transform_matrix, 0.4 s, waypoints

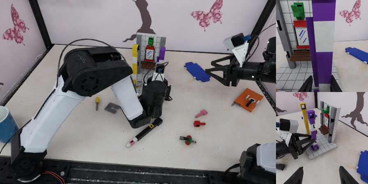R 318 -234 193, 52 79 -31, 84 -55 0, 58. L 375 -60 90, 99 -11 -1, -11 -99 -1, 30. Camera -193 5 543, 72 2 -69, 5 -100 3
right matrix: 0.175 0.835 0.521 0.318 0.260 -0.550 0.794 -0.234 0.950 -0.004 -0.313 0.193; gripper: 0.058
left matrix: 0.009 -0.112 0.994 0.375 -0.014 -0.994 -0.112 -0.060 1.000 -0.013 -0.010 0.090; gripper: 0.030

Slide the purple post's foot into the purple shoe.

right matrix: 0.174 0.836 0.520 0.317 0.258 -0.549 0.795 -0.234 0.950 -0.004 -0.311 0.193; gripper: 0.059
left matrix: 0.007 -0.122 0.992 0.346 -0.005 -0.992 -0.122 -0.061 1.000 -0.004 -0.008 0.091; gripper: 0.029
